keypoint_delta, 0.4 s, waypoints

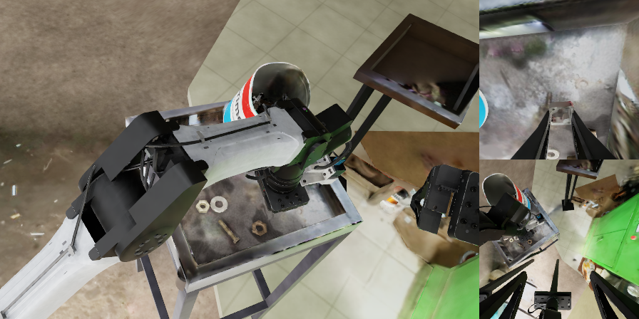R 322 385 204, 10 87 48, 97 2 -23, 95. L 190 678 358, 12 99 8, 31 4 -95, 31. Camera 694, 15 83 54, 98 -18 0

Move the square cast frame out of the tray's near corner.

L499497500505502488495500513
